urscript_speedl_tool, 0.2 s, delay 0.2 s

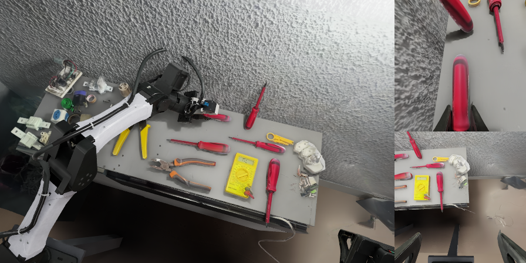R 286 431 -33, 15 87 48, 95 1 -31, 92. L 33 732 343, 76 65 -2, -22 23 -95, 21. Camera 750, 0 93 36, 100 0 0

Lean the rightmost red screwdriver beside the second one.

speedl(in_tool([-0.007, -0.106, 0.086, 0.06, 0.39, -0.35]), a=5) # right
rq_move(121) # right
speedl(in_tool([0.071, 0.020, -0.070, -0.04, -0.05, -0.22]), a=5) # left
rq_move(255) # left
